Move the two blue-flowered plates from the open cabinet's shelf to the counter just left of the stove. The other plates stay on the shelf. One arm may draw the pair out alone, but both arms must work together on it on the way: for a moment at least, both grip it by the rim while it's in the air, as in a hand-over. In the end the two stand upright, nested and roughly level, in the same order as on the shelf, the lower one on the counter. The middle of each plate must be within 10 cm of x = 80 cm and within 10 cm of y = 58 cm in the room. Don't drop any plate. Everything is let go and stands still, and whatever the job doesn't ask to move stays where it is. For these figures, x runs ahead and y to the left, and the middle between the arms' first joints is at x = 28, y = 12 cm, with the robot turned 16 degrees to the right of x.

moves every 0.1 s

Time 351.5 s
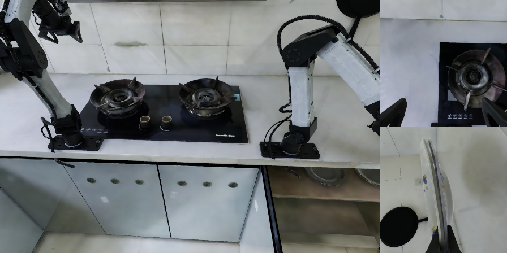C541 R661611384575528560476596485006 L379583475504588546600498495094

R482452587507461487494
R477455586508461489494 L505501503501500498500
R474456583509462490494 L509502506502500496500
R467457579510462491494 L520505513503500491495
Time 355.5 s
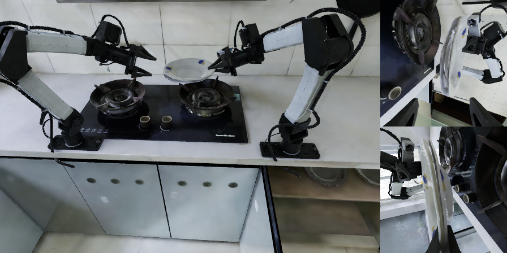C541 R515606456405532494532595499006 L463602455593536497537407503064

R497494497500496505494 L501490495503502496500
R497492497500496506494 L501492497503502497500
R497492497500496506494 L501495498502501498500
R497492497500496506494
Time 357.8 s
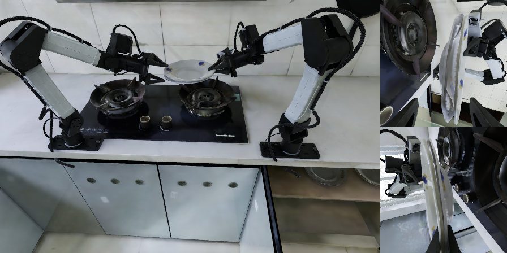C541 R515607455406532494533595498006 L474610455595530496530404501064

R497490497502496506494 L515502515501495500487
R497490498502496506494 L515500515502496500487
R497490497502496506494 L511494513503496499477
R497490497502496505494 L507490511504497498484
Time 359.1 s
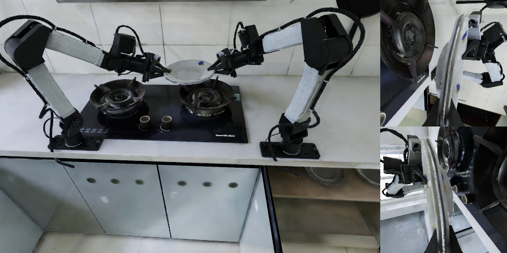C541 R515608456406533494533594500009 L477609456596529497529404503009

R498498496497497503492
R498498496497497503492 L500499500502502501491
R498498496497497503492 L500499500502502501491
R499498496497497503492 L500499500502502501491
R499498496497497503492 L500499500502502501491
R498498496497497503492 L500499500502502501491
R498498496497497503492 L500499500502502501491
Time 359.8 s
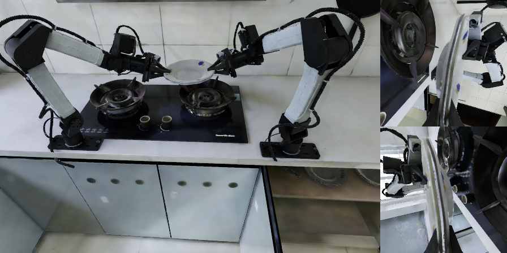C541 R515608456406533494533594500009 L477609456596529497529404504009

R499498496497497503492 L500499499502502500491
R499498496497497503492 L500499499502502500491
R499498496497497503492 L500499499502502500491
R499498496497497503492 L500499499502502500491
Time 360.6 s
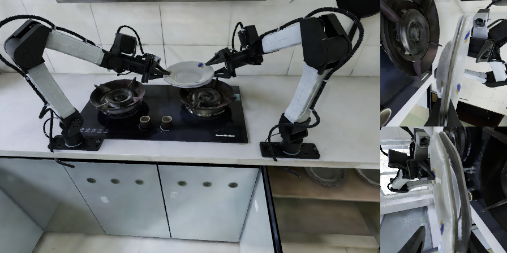C541 R514606454405528490528596500047 L477611455595532495532405503007

R505534505491507488509 L507464502511503487494
R509533509493509487500 L497465500510503488494
R512531514494511487500 L488464498510503488494
R520527521496515487500 L472466496510502490494
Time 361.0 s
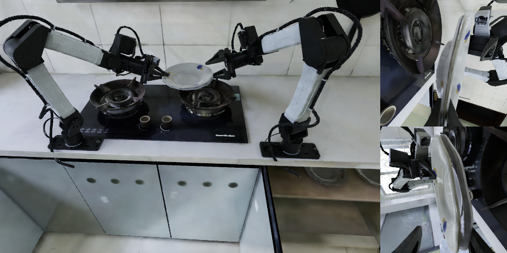C541 R514606455404527489528596498055 L474613454594534494534406502007

R527524527496518486500 L459468496509501492494
R534519531497520487500 L446466502509497492494
R537515532497521487500 L439464507509495491494
R537512530497521487500 L436458516509491490494
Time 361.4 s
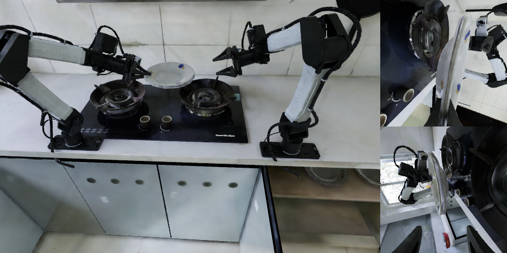C541 R522606462404527500527596494055 L454611457593537505537407506007

R535508527498520488500 L437454522510489489494
R529508521498517488500 L439453527511488489494
R524511516497515488500 L441451530512487488494
R516509511498512489500 L440455532511487489494
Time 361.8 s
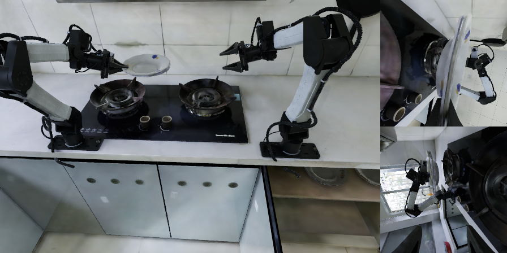C541 R529603467404527509526596493055 L430608469589536529533407515006

R512507508499510490500 L439458532512486489494
R509503506500509491500 L437465528511486489494
R508500506501508492500 L435474524509486489494
R508499505502508493500 L433478519508486490494
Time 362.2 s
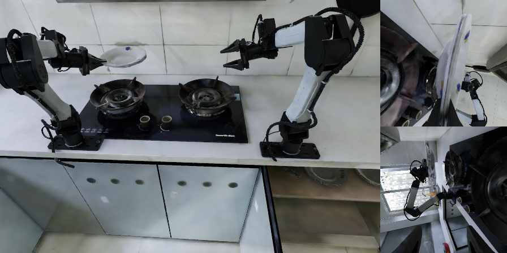C541 R529600467404526510526597496055 L405607479578534553525406523006

R507498505502507493500 L432476515509485491494
R507502506501507493500 L430471512512484492494
R507506508500508492500 L430467510514484493494
R508510508499508492500 L426467511517485496494
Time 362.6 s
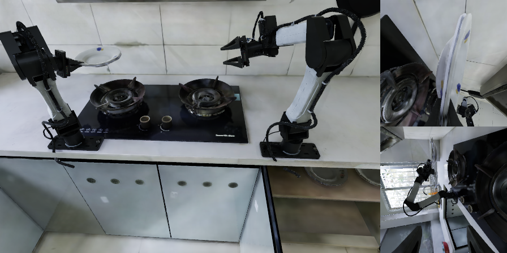C541 R529597467403524510524597499055 L378609483559534573517406530006

R508512508499509492500 L422467513520485501494
R508512508499509491500 L426485509519486501494
R508512508499509491500 L430501505519488502494
R508512508498509491500 L441518503518491501494
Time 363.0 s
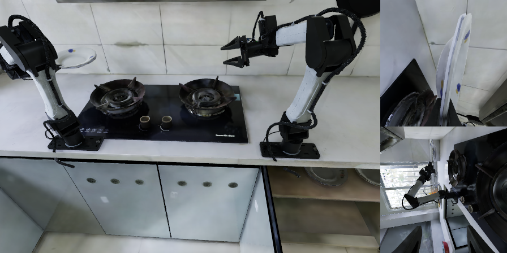C541 R529597467403524509524597499055 L352614484538533587513405530006

R508512508498509491500 L452532501516494500494
R508512508498509491500 L472537502514497500494
R508512508498509491500 L484533504514499501494
R508512508498509491500 L494523505514501502494
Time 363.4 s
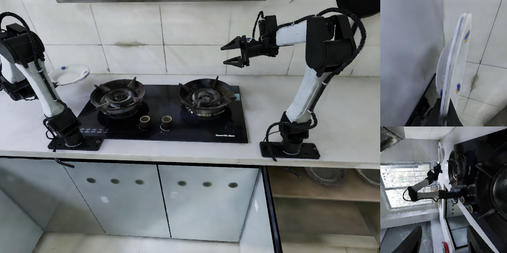C541 R529597467403524510524597499055 L343635482530532590506406532006

R507513508498509491500 L498516505514503502494
R507513508498509492500 L499508504513504502494
R506513508498508492500 L501503503513504501494
R505513508498507493500 L501498503511504500494
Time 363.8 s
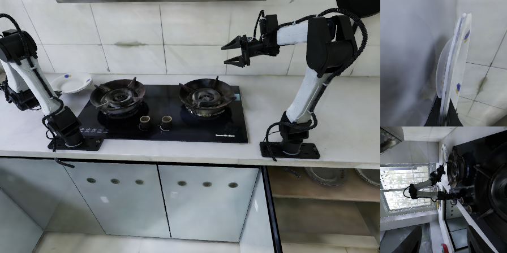C541 R530597467404525511525597499055 L343645482529532590505405532006

R505513508498507493500 L500495502510503499494
R505513508498506493500 L499492502508502499494
R505513508498506494500 L498492502508501499494
R505512508498506494500 L499494502507501499494
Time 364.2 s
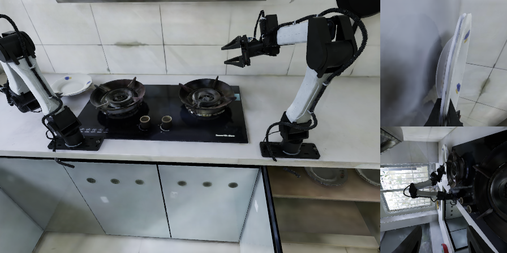C541 R530597467404526512526597499055 L342647482528533590506406532006

R504513508498506494500 L499497502506501498494
R504513507498506494500 L499497501506500498494
R504513507498506494500 L498497502506500498494
R504513507498506494500 L498499501505500498494
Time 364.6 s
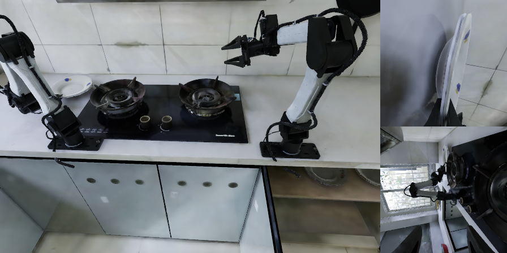C541 R530597467404526512526597499055 L342649482527533591506406533006

R504513507498506494500 L498502501503499497494
R504513507498506494500 L498505500502498497494
R503512506498506494500 L497507499501497496494
R503510505498505495500 L494505502501497498494
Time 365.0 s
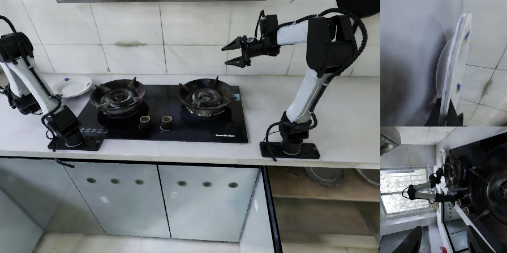C541 R530599468405529515529596498055 L341650482527532591507405531006

R502508503499503497500 L492502504500497501494
R501506502499502498500 L492502503500497501494
R501505501 L492502503500497500494
R501505501 L492502502500497500494
R501505501 L492502503500497500494
R501505501 L492502503500497500494
R501505501 L492502503500497500494
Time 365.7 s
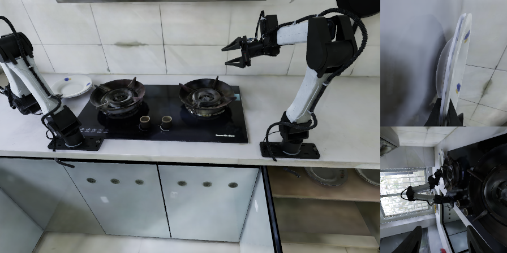C541 R531599469406530516530595497055 L341650482527532591507405531006

R501505501 L492502503500497501494
R500504500 L492502503500497500494
R500504500 L493501503
R500503499 L493501502
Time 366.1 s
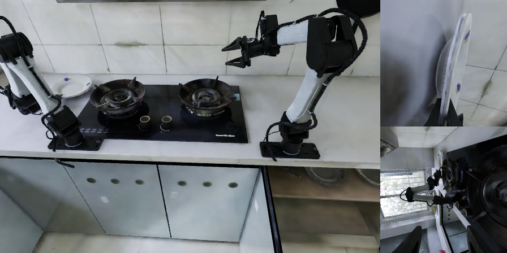C541 R531599469406531517531595497055 L341650482527531591506405531006

R500503499 L493501502
R500503499 L493501502
R500503499 L493501502
R500503499 L493501503
R500503499 L493501502
R500503499 L494501502
R500503499 L494501502
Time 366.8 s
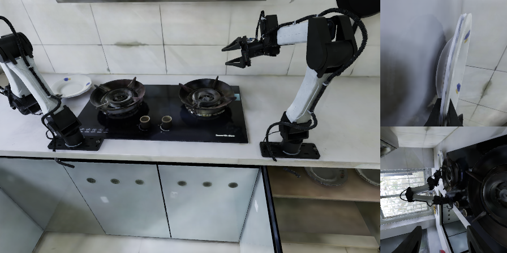C541 R531600469406531517531595497055 L341650482526531591506405531006

R500503499 L494501502
R500503499 L495501502
R500502499 L495501502
L495501502
L495501502
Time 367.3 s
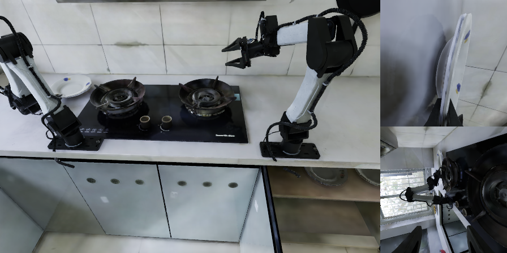C541 R531600469406531516531595496055 L341650483526531591506405531006

L495501502
L496501501
L496501501
L497501501
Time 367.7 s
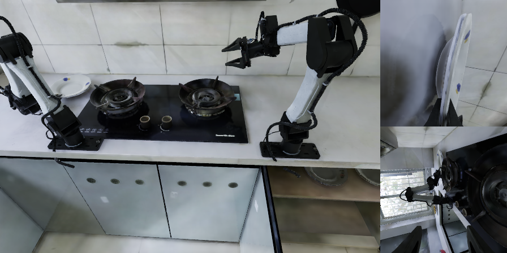C541 R531600469406531516531595496055 L340650483525531592505405531006

L497501501
L497501501
L497501501
L497501501
L497501500
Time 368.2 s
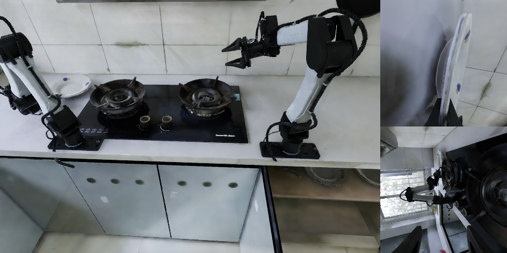C541 R531600469406531516531595496055 L340650483525531592505405531006

L498501500
hold
hold
L499501500500500501530
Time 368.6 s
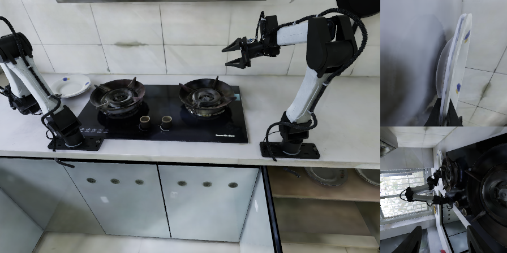C541 R531600469406531516531595496055 L340650483525531592505405531010

L499501500500500502530
L500502499499500501521
L504505497
L505507496497500497500
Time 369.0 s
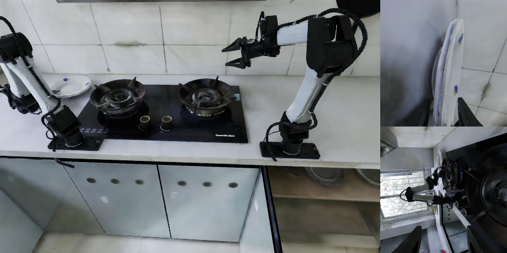C541 R531600469406531516531595496056 L338648484524530592509405528035

L505507496497500497500
L503505491497499496500
L502503486498499495500
L496500476498497495500
L493497469498496494500
L494488461499496492500
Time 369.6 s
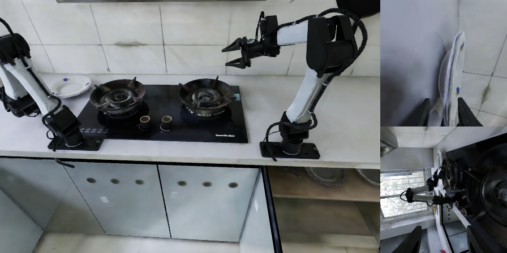C541 R531600469406531516531595496056 L332649478517531594508405530035

L496479458500496491500
L500470461502497492500
L505467467503498491500
L511469477504500492500
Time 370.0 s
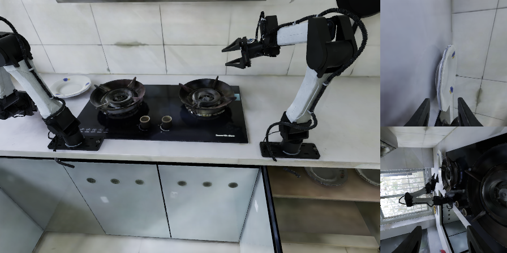C541 R531600469406531516531595496056 L324640467509529595509404528035

L512471484505501493500
L515492490500501491500
L516511494495500489500
L517514496495500489500
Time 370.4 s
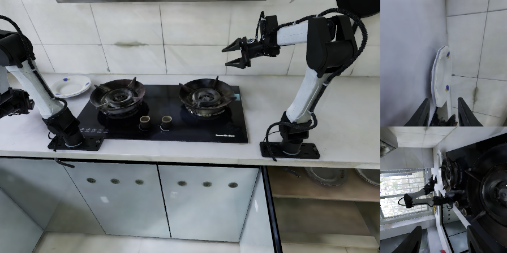C541 R531600469406531516531595496056 L323636465508528596510404527035

L516513496495500489500
L516512496496500489500
L516512496496500489500
L516511496497500489500
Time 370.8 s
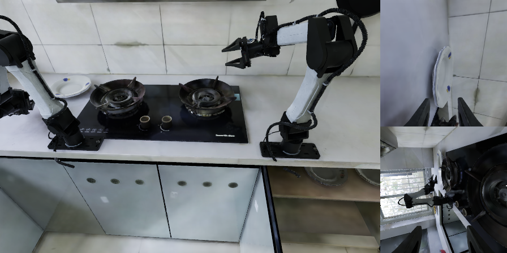C541 R531600469406531516531595496056 L323637465507529595510405528035

L516511496497500489500
L517511496497500489500
L517511496497500489500
L517511496497500489500
L517511496497500489500
L517511497497500489500
L516510497497500489500
L514508497497500490500
L511506497498500491500
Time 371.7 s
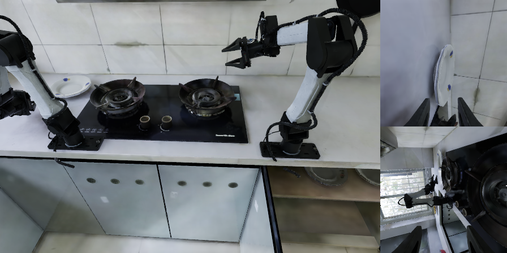C541 R531600469406531516531595496056 L324638464508530595507405529035

L511506497498500492500
L510506498498500492500
L510505498498500492500
L510505498498500492500
L510505498498500492500
L510505498498500493500
L510505498498500493500
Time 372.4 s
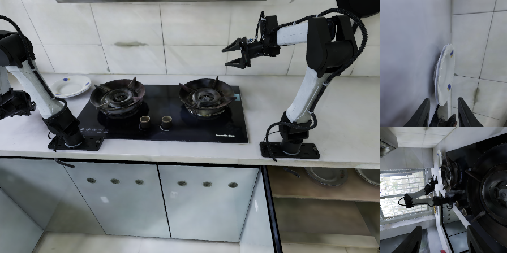C541 R531600469406531516531595496056 L325639464508530595506405530035

L509505498499500493500
L508504498499500494500
L508504498499500494500
L508504498499500494500
L508504498499500494500
L508504498499500494500
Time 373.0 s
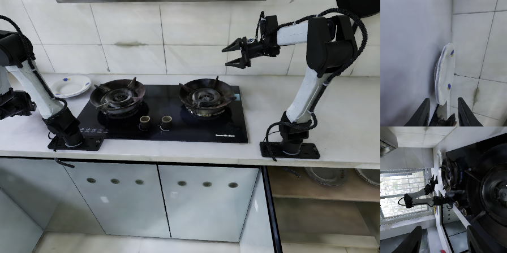C541 R531600469406531516531595496056 L325639464509531595504405530035

L508504499499500495500
L506502499500500496500
L503501500
hold
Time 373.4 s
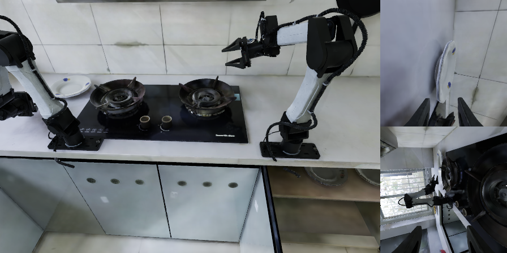C541 R531600469406531516531595496056 L327640464510531595501405531035

hold
hold
hold
hold
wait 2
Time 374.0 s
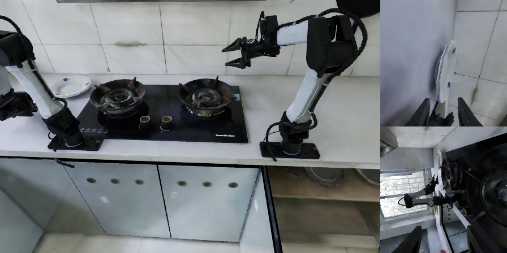C541 R531600469406531516531595496056 L327640464510531595500405531035

hold
hold
hold
hold
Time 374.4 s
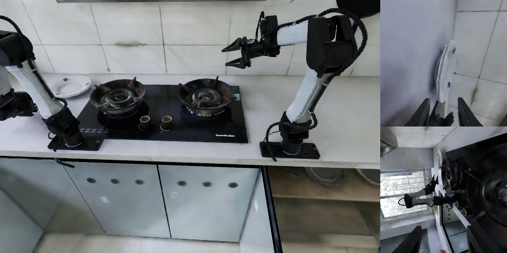C541 R531600469406531516531595496056 L327640464510531595500405531035

hold
hold
hold
hold
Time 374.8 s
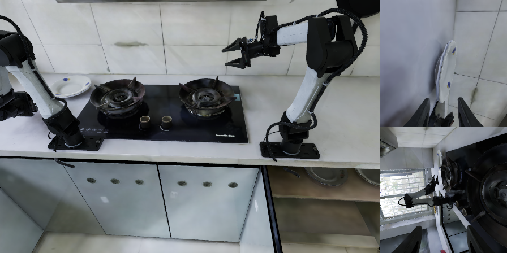C541 R531600469406531516531595496056 L327640464510531595500405531035

done
